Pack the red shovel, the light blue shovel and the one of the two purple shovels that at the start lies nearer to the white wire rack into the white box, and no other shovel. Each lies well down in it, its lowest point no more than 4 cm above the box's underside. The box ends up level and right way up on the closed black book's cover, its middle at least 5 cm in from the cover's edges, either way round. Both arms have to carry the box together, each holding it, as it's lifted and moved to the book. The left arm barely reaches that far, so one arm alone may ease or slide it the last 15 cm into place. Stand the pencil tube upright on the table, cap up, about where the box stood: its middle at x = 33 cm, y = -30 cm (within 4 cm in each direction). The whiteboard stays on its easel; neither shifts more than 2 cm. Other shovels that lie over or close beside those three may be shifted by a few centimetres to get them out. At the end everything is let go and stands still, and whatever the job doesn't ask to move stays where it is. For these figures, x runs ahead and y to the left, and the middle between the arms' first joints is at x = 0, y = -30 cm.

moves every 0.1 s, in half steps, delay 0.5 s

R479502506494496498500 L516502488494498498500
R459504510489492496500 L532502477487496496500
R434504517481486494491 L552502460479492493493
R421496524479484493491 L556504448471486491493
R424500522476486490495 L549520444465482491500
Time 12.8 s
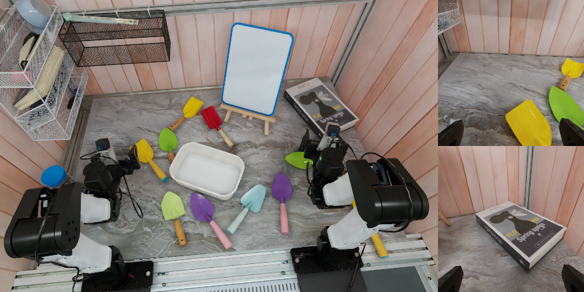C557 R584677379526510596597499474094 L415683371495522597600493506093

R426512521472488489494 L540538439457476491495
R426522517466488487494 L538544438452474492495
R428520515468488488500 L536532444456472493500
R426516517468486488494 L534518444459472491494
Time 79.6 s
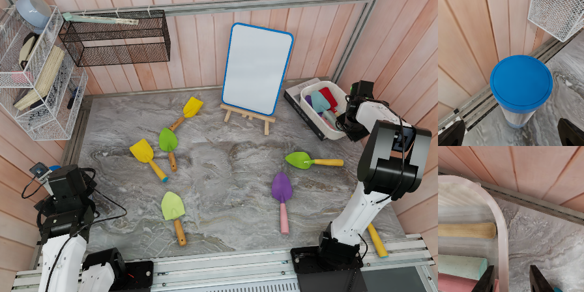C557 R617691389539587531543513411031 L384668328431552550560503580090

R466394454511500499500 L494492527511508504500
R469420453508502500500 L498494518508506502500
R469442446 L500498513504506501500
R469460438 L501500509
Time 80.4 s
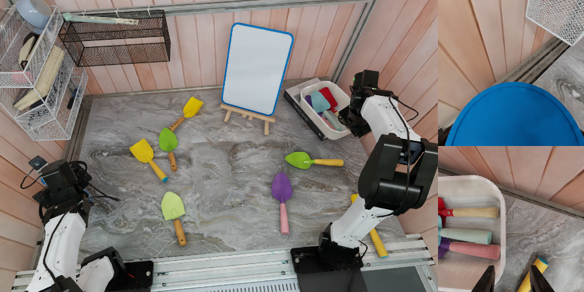C557 R612675382539587531545512411031 L376675337432552552562502579090

R494490494506500502500 L503502505501502498460
R494490494506500502500 L503502505501502498460
R493490496506500502500 L503476505
R493490496506500502500 L503450505
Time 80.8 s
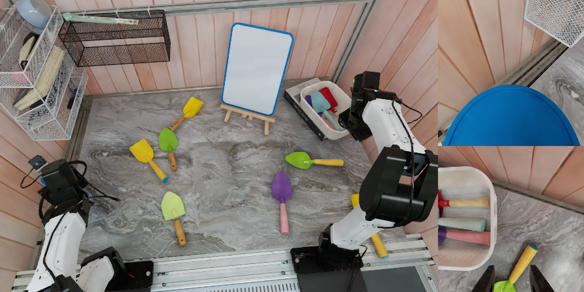C557 R609672376539587530544511411031 L376675337433552553562502578058

R493490496506500502500 L503424505
R493488496506500500500 L502406507506502500490
R493488496508500500500 L499398510511502504490
R495488496508500500500 L499406510513502504490
R496488499508500500500 L499420510511502504490
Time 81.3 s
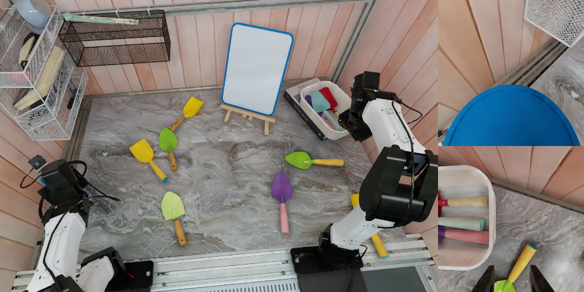C557 R609672376539588529544511411031 L376675337433553552562502578058

R497486501508500500500 L499430510511502504490
R497486501508500500500 L498432512513502504490
R497486501508500500500 L498432512513502504490
R497486501508500500500 L498432514515502505490
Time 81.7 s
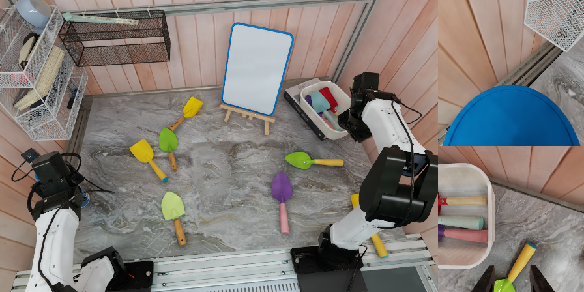C557 R609672375538588529544510411031 L377667337434556550563504578058

R497486501508500500500 L496430513515502505490
R497488503508500500500 L495432515517502505490
R499492504 L495434515515502507490
R499498504 L495440515515500507490
